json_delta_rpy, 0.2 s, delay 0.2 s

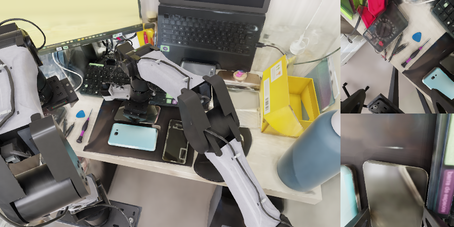R 324 200 15, -2 19 -98, 100 6 -1, 72. L 185 367 163, 14 15 -98, 71 -70 0, 92. Camera -119 -4 715, 54 12 -83, 21 -98 0

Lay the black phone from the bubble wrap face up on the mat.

{"right": {"position": {"x": -1.5, "y": 0.2, "z": 0.8}, "rotation": {"roll": -0.1, "pitch": 0.4, "yaw": 0.1}, "grip": 0.91}}
